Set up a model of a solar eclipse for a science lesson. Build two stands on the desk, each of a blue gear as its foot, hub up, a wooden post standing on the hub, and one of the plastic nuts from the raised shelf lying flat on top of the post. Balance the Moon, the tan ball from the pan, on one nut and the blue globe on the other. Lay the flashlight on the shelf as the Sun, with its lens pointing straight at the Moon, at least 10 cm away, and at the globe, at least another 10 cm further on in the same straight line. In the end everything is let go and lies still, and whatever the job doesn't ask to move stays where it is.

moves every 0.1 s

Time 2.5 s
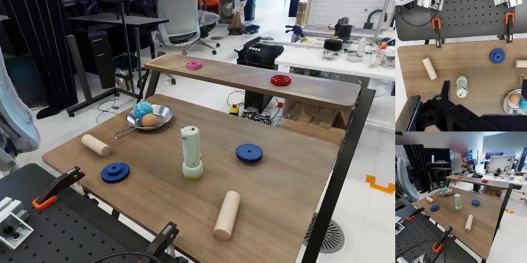C533 R463506333500600497421502561085e391421241

R503511506497497500500
R506521513494493499500
R510533519489488498500
R513540523484483498500
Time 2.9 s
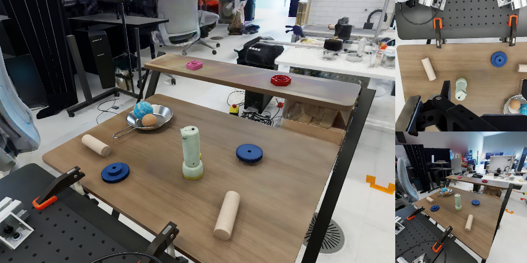C533 R463512335501600491418506557085e394419245

R513531520487486498500
R515530523486485499500
R517530524485483498500
R516521520488486498500
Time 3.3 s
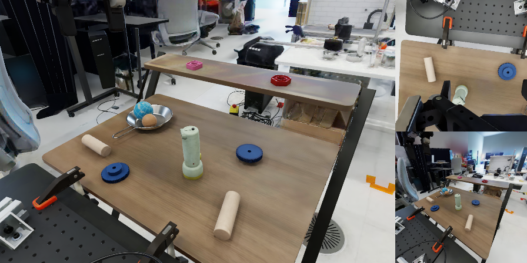C533 R465522340505597478411514543085e403416258

R515526523487484498500
R516529525485482498500
R515522520488486499500
R514526522487485499500
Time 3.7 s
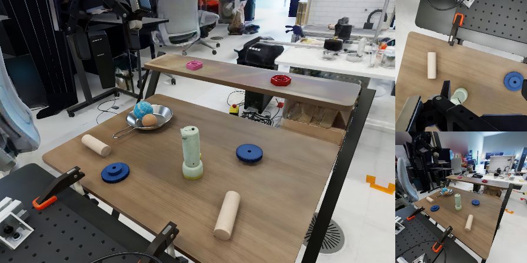C533 R467531345510594467406520528085e411417270

R516528523485483499500
R517530524482480498500
R516533526480479498500
R516534526479479498500
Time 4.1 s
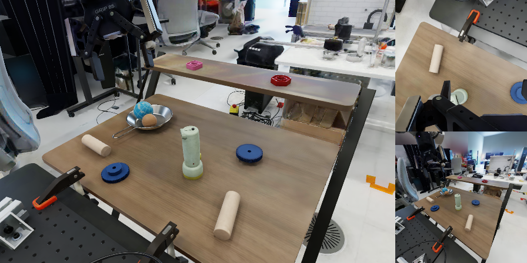C533 R470541350520587456403525506085e418420284

R516533526479479498500
R516532526479479498500
R516530525479480498500
R516527525479480498500
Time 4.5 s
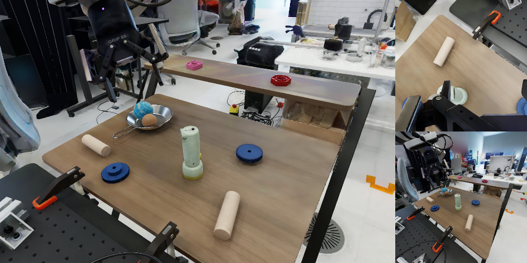C533 R473551355532577445405526481085e425427299

R516526524479480498500
R515524524479479498500
R515523523479479498500
R514522522479479497500
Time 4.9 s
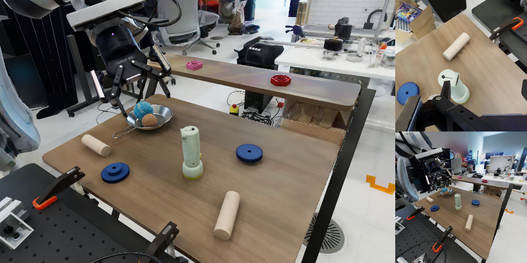C533 R476560360546565440413521457085e428437312

R514521521479480497500
R514519519479480497500
R515518518479480497500
R516517516479480497500
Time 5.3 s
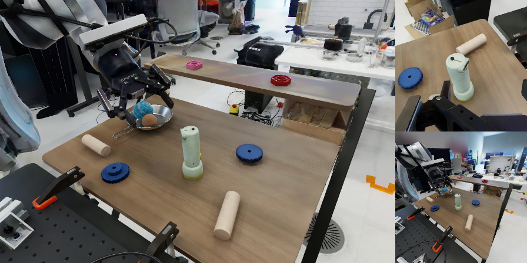C533 R478567364560552439424513436085e428446322

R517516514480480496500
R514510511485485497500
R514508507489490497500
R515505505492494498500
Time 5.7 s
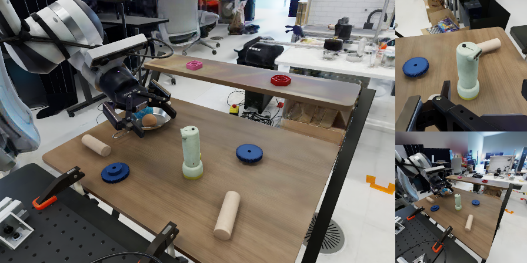C533 R480573366570543442435504424085e427453327

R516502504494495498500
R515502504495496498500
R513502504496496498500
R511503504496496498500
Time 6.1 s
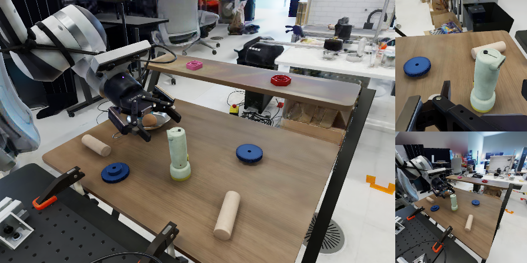C533 R483575365572540443437502422085e428455328

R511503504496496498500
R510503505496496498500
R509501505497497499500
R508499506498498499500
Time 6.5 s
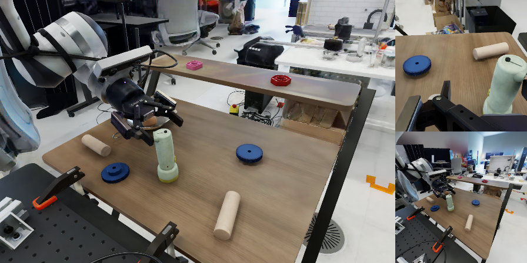C533 R484577365573538444439500421085e428457329

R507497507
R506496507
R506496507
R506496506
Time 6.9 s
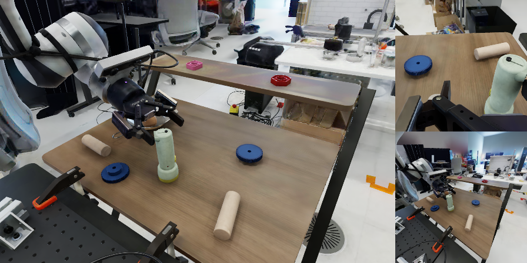C533 R485577365573538444439500421085e428457330

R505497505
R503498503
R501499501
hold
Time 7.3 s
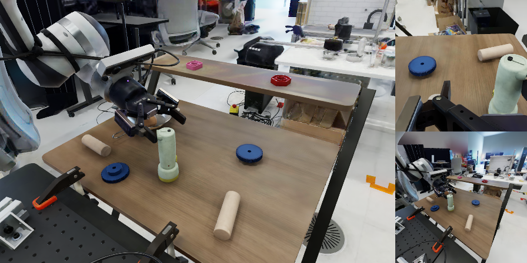C533 R486577367574538444440500420085e428457330

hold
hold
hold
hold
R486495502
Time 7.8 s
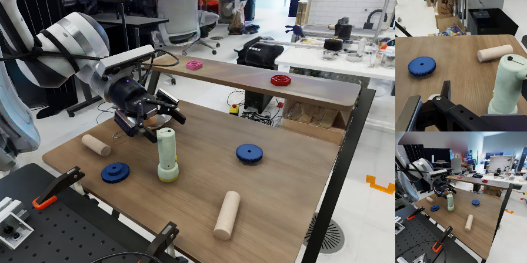C533 R485577366574537444440499420085e427458330

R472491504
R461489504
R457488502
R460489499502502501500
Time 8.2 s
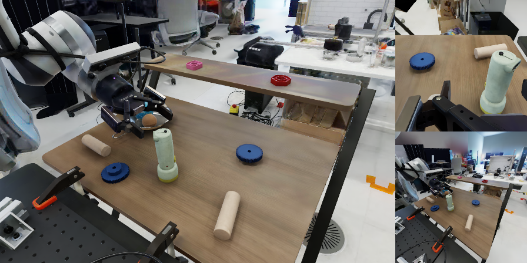C533 R477575369576535445442498418085e424457331

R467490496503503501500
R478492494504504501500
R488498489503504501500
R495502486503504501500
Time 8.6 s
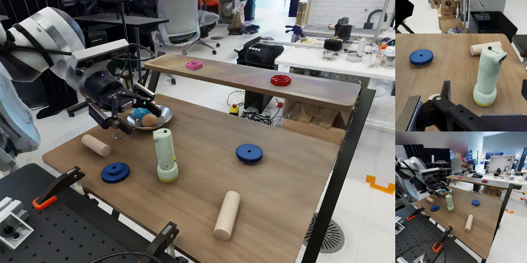C533 R472573370576536446443498418085e421457331

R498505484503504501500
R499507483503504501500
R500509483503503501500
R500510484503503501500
